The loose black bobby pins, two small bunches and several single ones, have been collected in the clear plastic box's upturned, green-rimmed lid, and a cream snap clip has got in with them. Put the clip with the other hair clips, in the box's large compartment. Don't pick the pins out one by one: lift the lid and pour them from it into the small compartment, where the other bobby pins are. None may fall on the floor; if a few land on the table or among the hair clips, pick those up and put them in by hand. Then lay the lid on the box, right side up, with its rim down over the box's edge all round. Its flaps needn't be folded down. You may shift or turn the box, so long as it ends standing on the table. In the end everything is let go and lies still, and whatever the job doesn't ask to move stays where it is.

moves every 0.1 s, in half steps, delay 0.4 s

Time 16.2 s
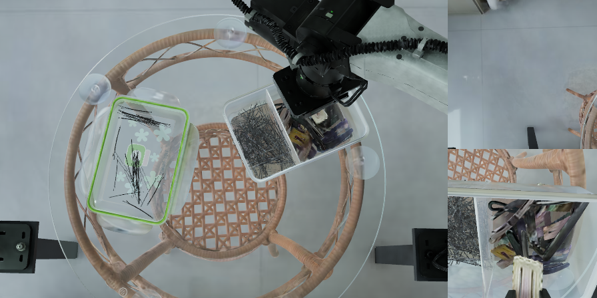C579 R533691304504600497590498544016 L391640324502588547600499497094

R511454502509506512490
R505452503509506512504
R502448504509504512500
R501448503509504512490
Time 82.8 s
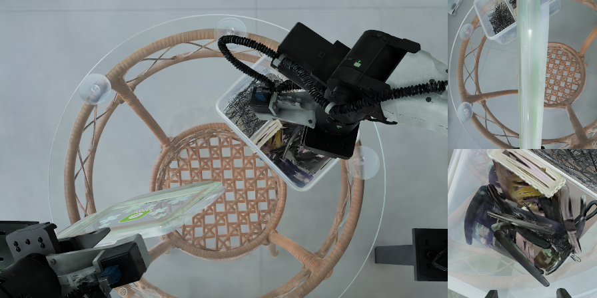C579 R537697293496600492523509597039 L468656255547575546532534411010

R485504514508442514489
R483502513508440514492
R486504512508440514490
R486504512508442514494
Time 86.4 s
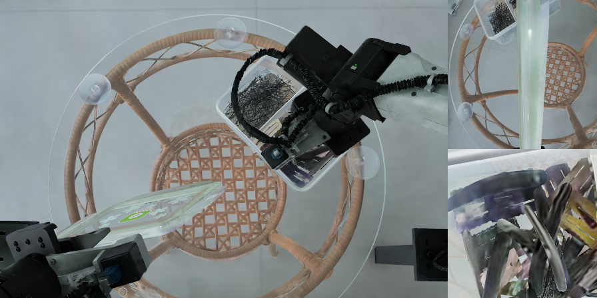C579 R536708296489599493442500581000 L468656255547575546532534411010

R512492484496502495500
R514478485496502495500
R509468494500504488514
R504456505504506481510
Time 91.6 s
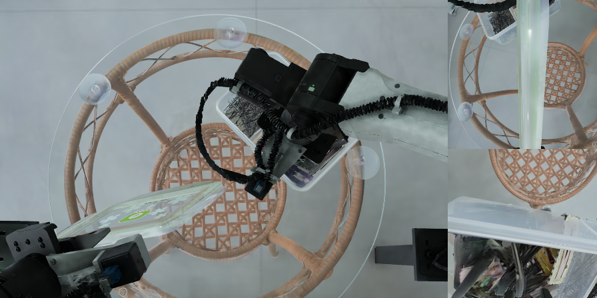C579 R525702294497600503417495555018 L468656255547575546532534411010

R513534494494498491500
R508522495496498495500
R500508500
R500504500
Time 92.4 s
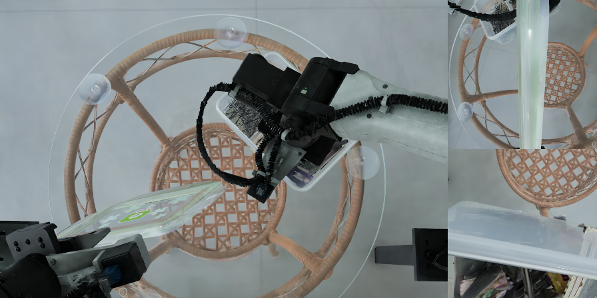C579 R526706293500600501416499554018 L468656255547575546532534411010

R500504500
R500504500
R499504497500500500483
R499504497500500500483
R499504497498502499495
R505500499
R505498496
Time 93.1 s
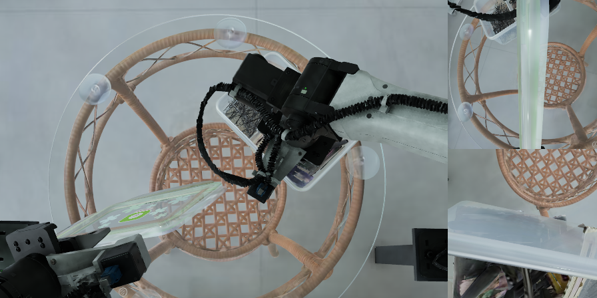C579 R526706293500600501416500554012 L468656255547575546532534411010

R505498496
R505498496
R505498496
R505498496
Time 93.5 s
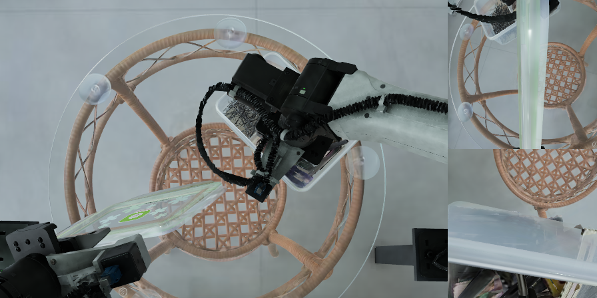C579 R526707294499600501416499554000 L468656255547575546532534411010

R505498496
R505498496
R505498496
R505498496
R504498498
R503498499
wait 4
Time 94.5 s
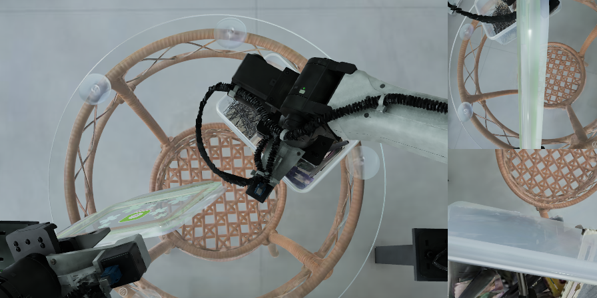C579 R526707293500600500416500554000 L468656255547575546532534411010

hold
R498498503502498501514
R498498503502498501509
R499498502502498501506
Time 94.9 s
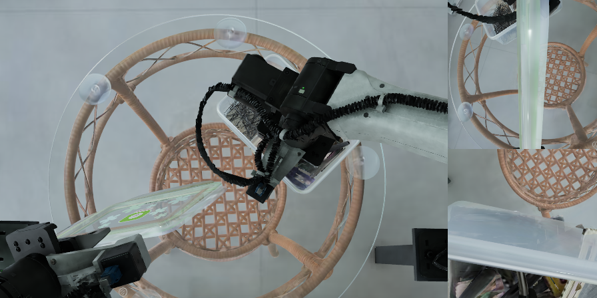C579 R526707293501600500416501554000 L468656255547575546532534411010

hold
R495498504
R497498505
R497498505
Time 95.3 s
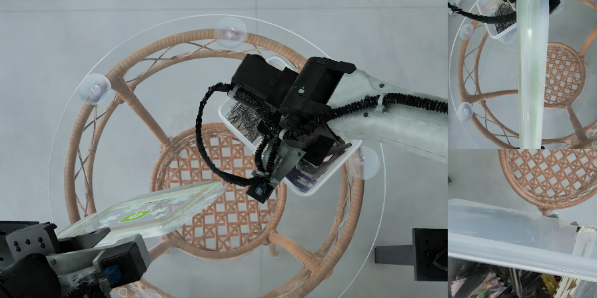C579 R526707293501600499416501554010 L468656255547575546532534411010

R496484502
R496470502
R504464509503508502500
R510456515503518502500
R517462522504530505505
R525466529504540505505
R517468526506534506500
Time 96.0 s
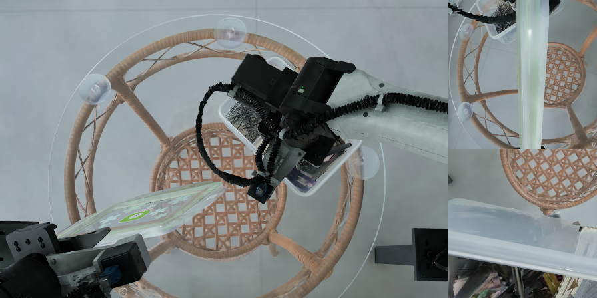C579 R527706293502600499416502554009 L468656255547575546532534411010

R517472522506532506500
R516474516506530506500
R517476518506530506500
R518478516506526506500
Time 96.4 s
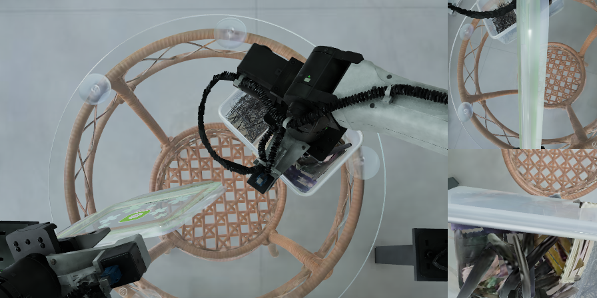C579 R530705295503600498423504563013 L468656255547575546532534411010

R520480514504524505507
R520482514504524505507
R520482514504526505500
R517482510504522505500
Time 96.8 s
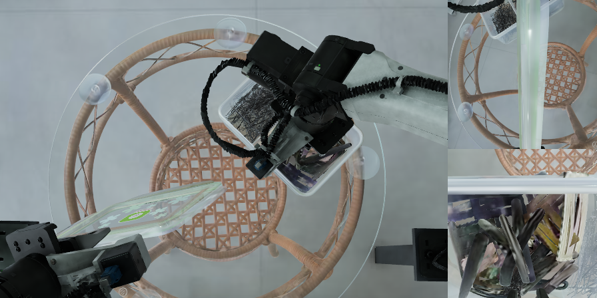C579 R531704297502600498431503572013 L468656255547575546532534411010

R510482506504516505500
R507482504506510506500
R505482503506508506500
R505482503506506506500
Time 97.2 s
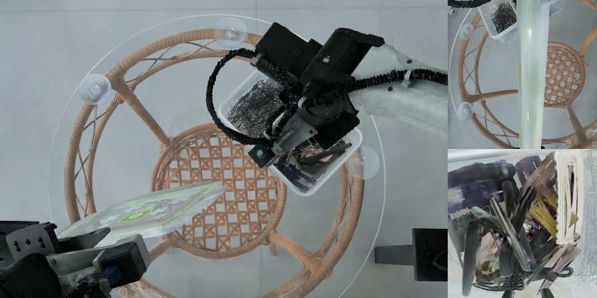C579 R534704299503600498439503579020 L468656255547575546532534411010

R501482505506506506500
R501484505504506505500
R500492507
R500498504
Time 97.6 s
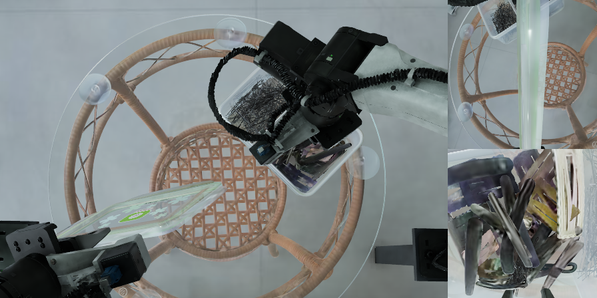C579 R535704299503600498441503581020 L468656255547575546532534411010

hold
hold
hold
R497506498502502501494
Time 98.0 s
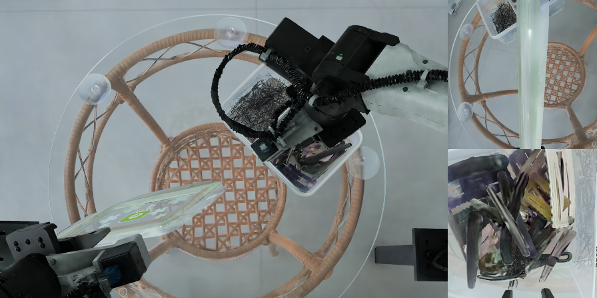C579 R535701300500600500443500582020 L468656255547575546532534411010

R495512497502504501494
R493518496502506501491
R489520498502508501494
R487522502503508502500
R487526502
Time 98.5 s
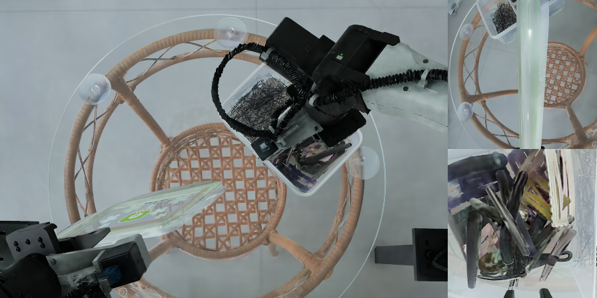C579 R535702299501600499444501583016 L468656255547575546532534411010

R488526500
R487526502
R487528502
R490530501
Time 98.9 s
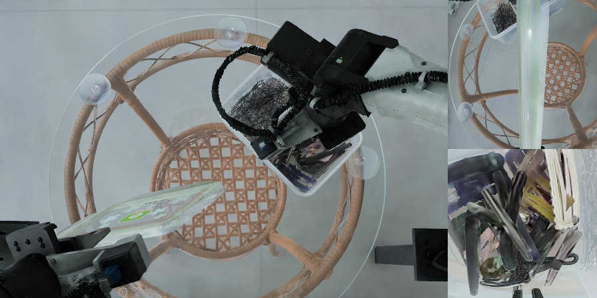C579 R536703299501600500448501586007 L468656255547575546532534411010

R491532499
R492534498
R492532498
R492530498
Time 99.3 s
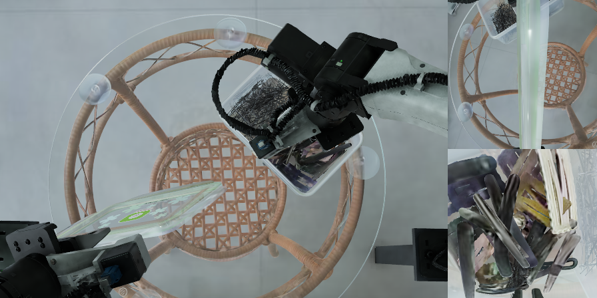C579 R535705300499600501450499587007 L468656255547575546532534411010

R492526498
R492526498
R495526497498496496500
R495526497498496496500
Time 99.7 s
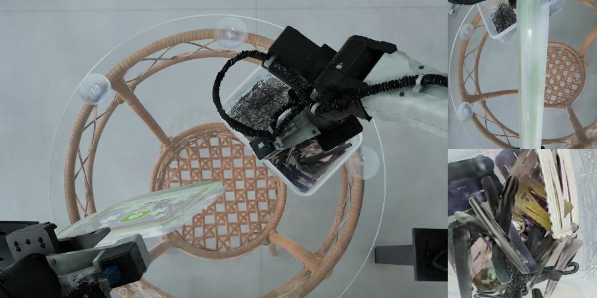C579 R535706300498600501450498587007 L468656255547575546532534411010

R495520497
R497512498
R498504499
hold
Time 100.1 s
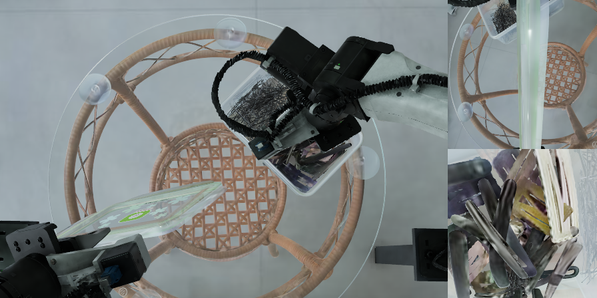C579 R535707300499600501450499586007 L468656255547575546532534411010

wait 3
R503502499501502498500
R504502498501502498507
R504502498499502497507
R508502495498504499510
R510502492497504498506
R512502488495506497509
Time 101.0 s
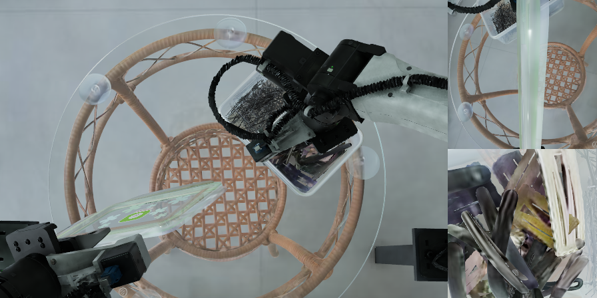C579 R534709299500600501449499586008 L468656255547575546532534411010

R514502485495506497506
R516502484493506496508
R519502481493506496505
R519502481491506495500
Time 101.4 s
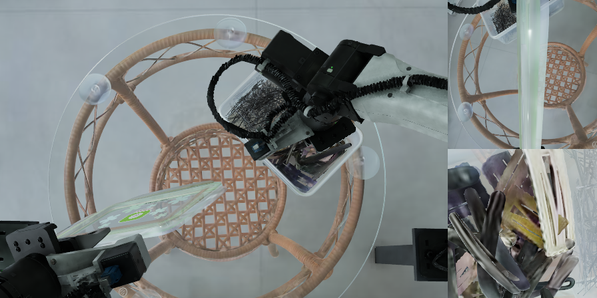C579 R534709301499600503449497586020 L468656255547575546532534411010

R520502479491506495500
R520502479491506495500
R520502479491506495500
R520502479491506495500
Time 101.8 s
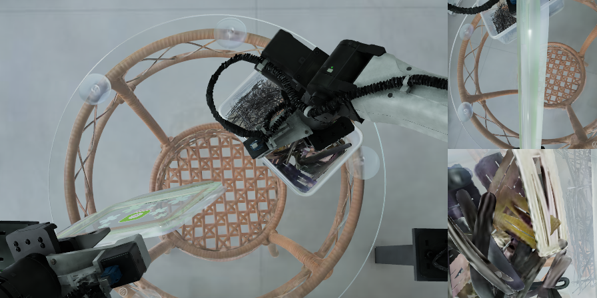C579 R533709301498600504449495586029 L468656255547575546532534411010

R520502479491506495500
R520502479491506495500
R520502479491506495500
R516500484491506495500
R512498488491504495500
R508498491491504495500
R506496494491504495500
R507496492491504495500
R511496490493504496500
R513496487493504496500
R515496483493504496500
R519498481493504496500
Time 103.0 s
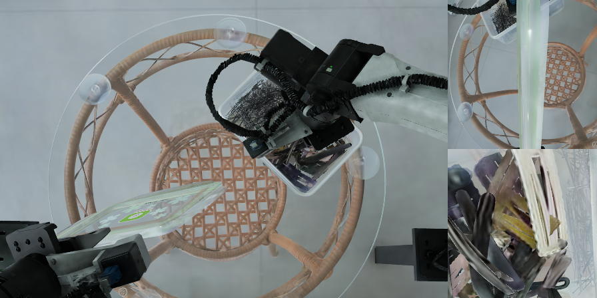C579 R533709301498600504450496586029 L468656255547575546532534411010

R520498479493504496500
R520498479493504496500
R520498479493504496500
R520498479493504496500
R520498479493504496500
R520498479493504496500
R520498479491504495500
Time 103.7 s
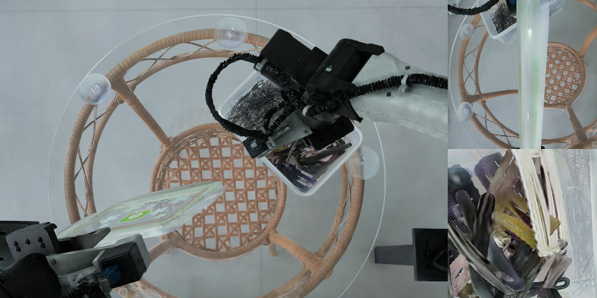C579 R533709301498600504450496586029 L468656255547575546532534411010

R520498479491504495500
R520498479491504495500
R513488487491504495500
R506480494491504495500
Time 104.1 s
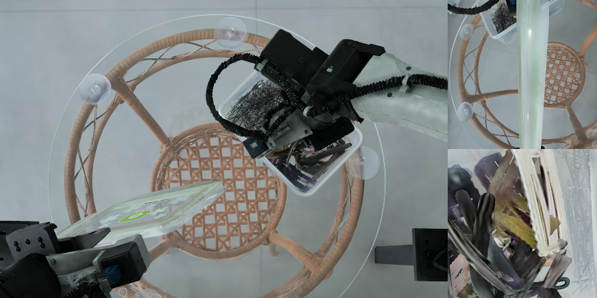C579 R533709301498600504450496586029 L468656255547575546532534411010

R507456492491504495500
R507434492493504496500
R511414490496504500500
R516404484496504500500
R518416485496546502500
R512428488498588503500
R508444491499624506500
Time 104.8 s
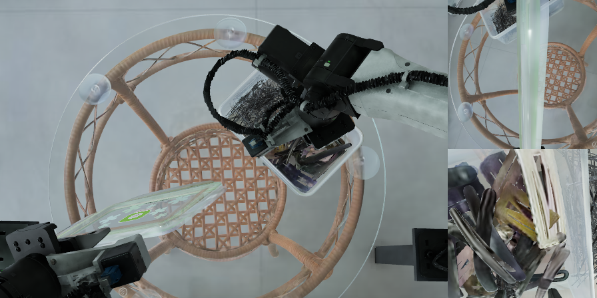C579 R533706301501600502450499587029 L468656255547575546532534411010

R506454494499640506500
R503456495500650507500
R502456497502654508500
R501456498502656508500
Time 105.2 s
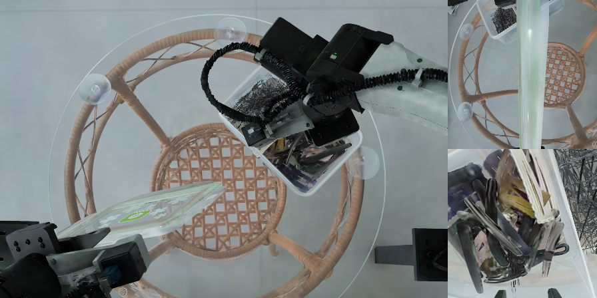C579 R535701300503600500469501595029 L468656255547575546532534411010

R501456498502656508500
R501456498502658508500
R501456498502658508500
R501456498502658508500
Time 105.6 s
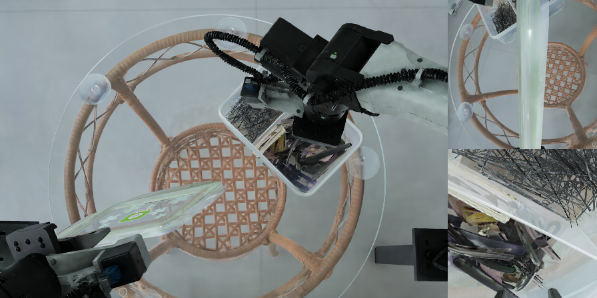C579 R536701299503600500536499593029 L468656255547575546532534411010

R501456498502658508500
R501456498502658508500
R501456498502658508500
R501456498503658507500
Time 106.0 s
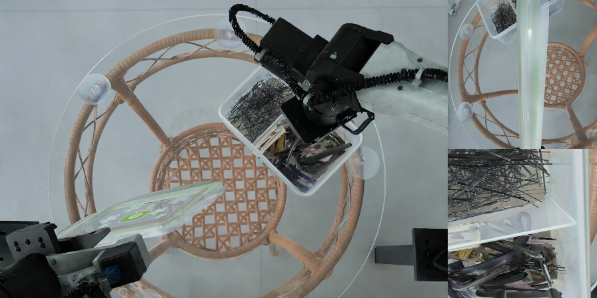C579 R536701299503600499589497546029 L468656255547575546532534411010

R501456498503658507500
R503456499503616507500
R501456498503574507500
R501456498503540507500
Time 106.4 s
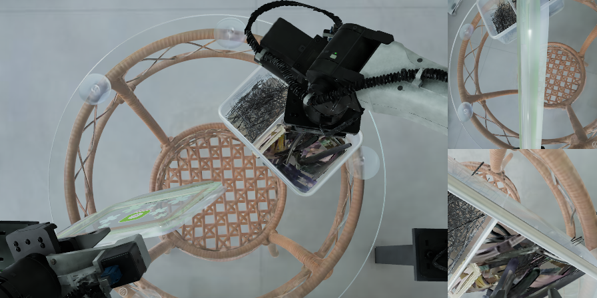C579 R535701298503600499597497475029 L468656255547575546532534411010

R501456498503522507500
R501456498503514507500
R501456498503510507500
R503460499501506505500
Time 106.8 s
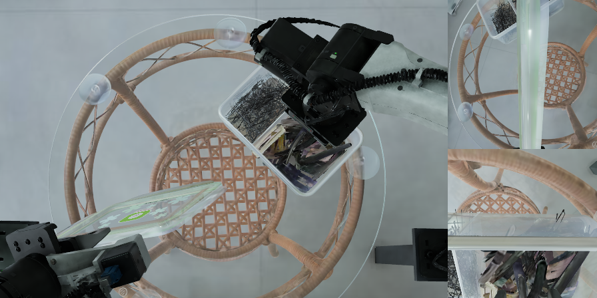C579 R535701298502600499571497430029 L468656255547575546532534411010

R503472499
R504488498
R505500499
R503502499
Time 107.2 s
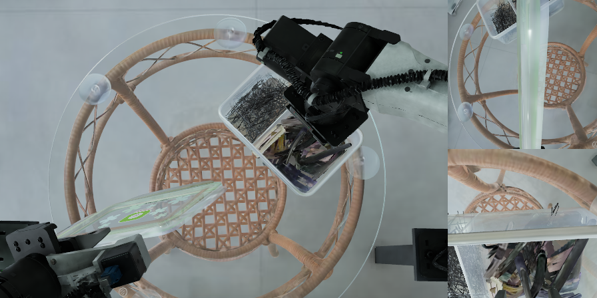C579 R535697298500600500566500425029 L468656255547575546532534411010

R501502503
hold
R498502503
hold
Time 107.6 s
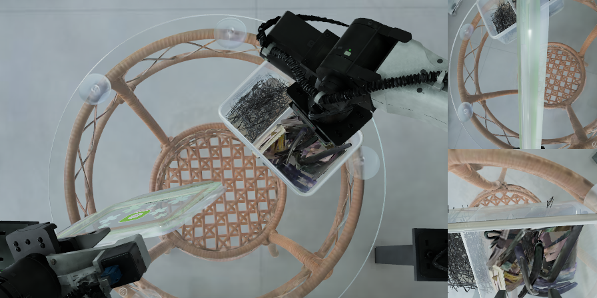C579 R535695297500600500565500424029 L468656255547575546532534411010

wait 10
R502508501507502492500
R506514501512506484500
R512518503519510476500
R515522502522514471500
R519520504522514471500
R524518507522516471500
R525516508525518471500
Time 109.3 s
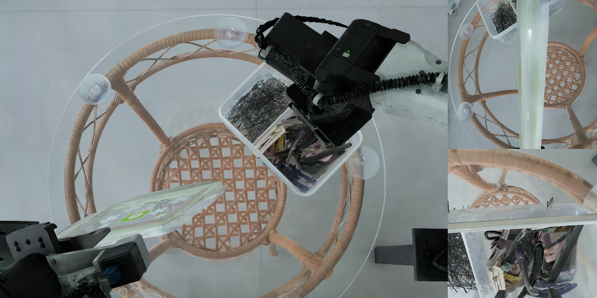C579 R535695297502600502565500424029 L468656255547575546532534411010

R524510507519514476500
R522506506513512482500
R520500505510508487500
R519500504507508488500
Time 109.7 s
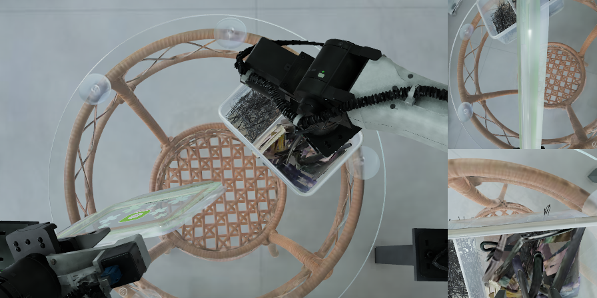C579 R535698297512599510563500422029 L468656255547575546532534411010

R517502503506506490500
R518502501504506489500
R514502499503504490500
R510502499502502492500
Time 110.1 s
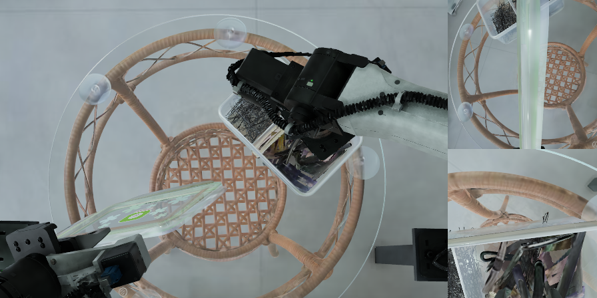C579 R536699297517598514560501420029 L468656255547575546532534411010

R505500499
hold
hold
hold
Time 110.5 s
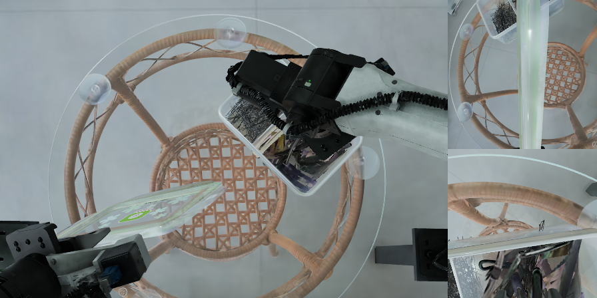C579 R537699298521597515559500419029 L468656255547575546532534411010

hold
R502514501
R505526503
R507540504
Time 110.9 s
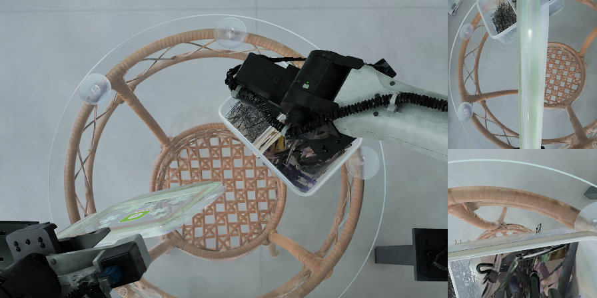C579 R538699298523596516558500419029 L468656255547575546532534411010

R510550506
R508544507
R500538507
R497534510
R499530509
R502530508
R502530508
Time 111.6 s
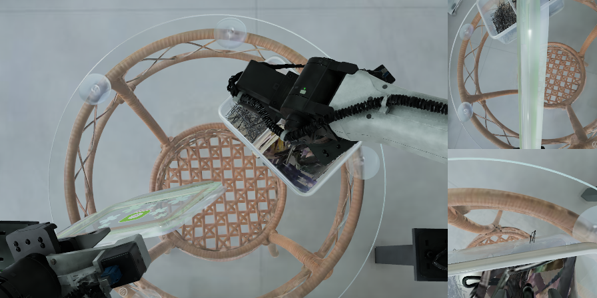C579 R539704297524596515558498419029 L468656255547575546532534411010

R502530508
R503532507
R503530507
R503526507
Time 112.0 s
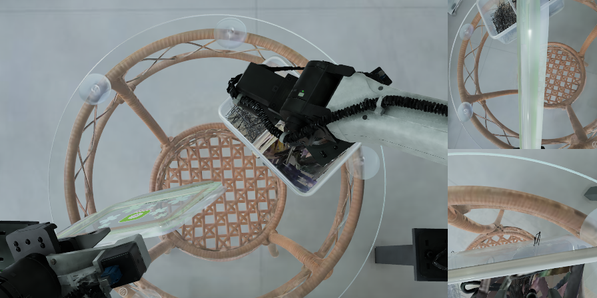C579 R539706297523596516558499419029 L468656255547575546532534411010

R503524507
R503524507
R503524507
R501524505
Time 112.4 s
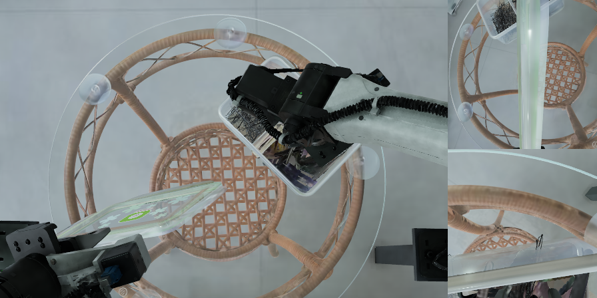C579 R539708297523596516558499419029 L468656255547575546532534411010

R503524507
R501524505
R498522503
R495518501497500505500
R491512499498500508500
R493512500499500506500
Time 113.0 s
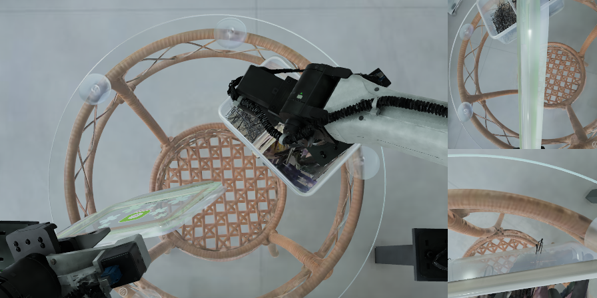C579 R540709298524595517558499419029 L468656255547575546532534411010

R493506500497500505500
R494500499497500505500
R493498500497500505500
R490496501499500506500
R490498501499500506500
R489498503498500508500
R489498503498500508506
R488498504499500506506
R488498504498500508500
R488498504499500506500
R488504504499500506500
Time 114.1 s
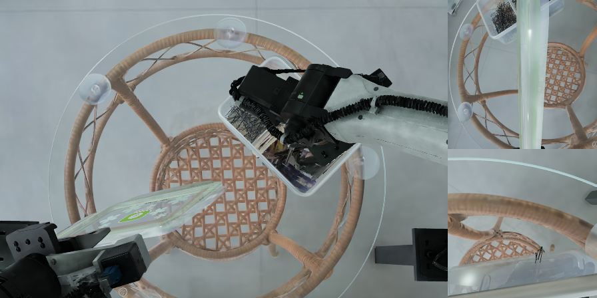C579 R540709298525595517558499419030 L468656255547575546532534411010

R488508504499500506500
R488512504499500506500
R488516504499500506500
R488516504499500506500
R488516504499500506500
R489516503497500505500
R489516503497500505500
R490516501497500505500
R490516501497500505500
R489516503497500505500
R489516503497500505500
R492512502497500505500
R493508503497500505500
R493504503497500505500
R493502503497500505500
R493502503499500506500
R493502503499500506500
R493502503499500506500
R493502503499500506500
R493502503499500506500
R493502503499500506492
R493502503499500506492
R495502501497500505495
R497502498495500504500
R497502498495500504500
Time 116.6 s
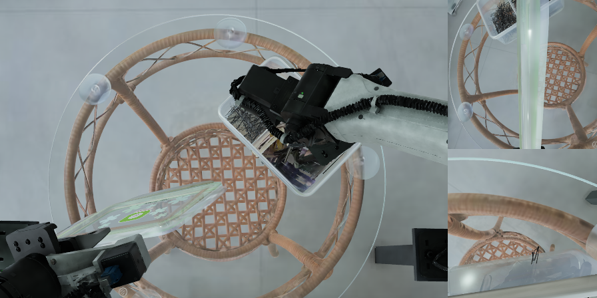C579 R540709298525595517558500419033 L468656255547575546532534411010

R495502497495500504500
R495502497495500504495
R495502497495502504495
R496502495495502504500
R497502493495500504500
R499502495495500504500
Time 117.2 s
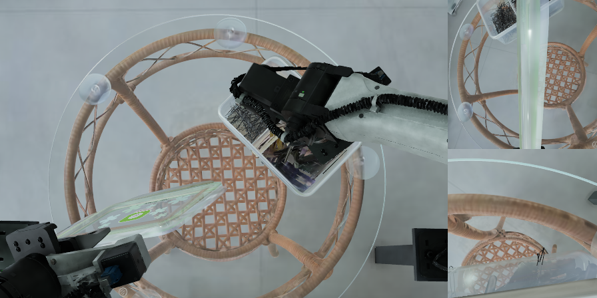C579 R540710299524595518559501419026 L468656255547575546532534411010

R497502493493500503500
R497502493495500504494
R497502493495500504494
R500502493493500503500
R502502489492500502500
R502502489492500502500
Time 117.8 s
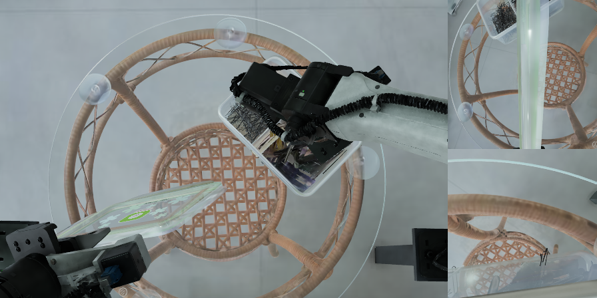C579 R540710299523595518559501419021 L468656255547575546532534411010

R502502489492500502500
R502502489493500500495
R501502491495500501495
R502502489493500500500
R503502488493500500500
R503502488492500502500
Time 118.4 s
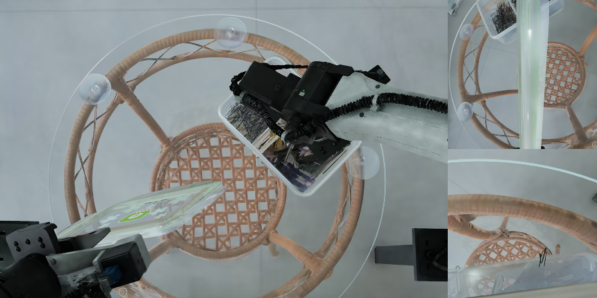C579 R539710300523595519558502419016 L468656255547575546532534411010

R503502488492500502500
R503502488492500502500
R503502488493500500500
R503502488493500500500
R503502488493500500500
R503502488492500502500
R503502488492500502500
R503502488492500502500
R503502488493500500500
R503502488493500500500
R503502488493500500500
R503502488492500502500
R503502488492500502500
R503502488492500502500
R503502488493500500494
R503502488493500500494
R503502488493500500495
R503502488492500502500
R503502488492500502500
